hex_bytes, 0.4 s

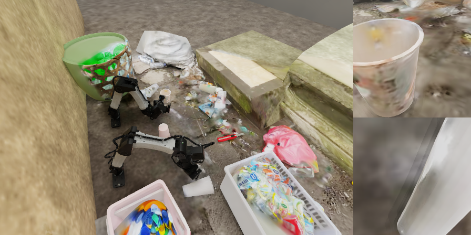R 73 912 350, 23 96 -18, 62 -29 -73, 94. L -100 964 959, 37 19 91, 92 3 -38, 94. Camera 1034, 0 77 64, 100 0 0

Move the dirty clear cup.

6BDA208457FBA87BFC00B8047FD8087F97F1804000
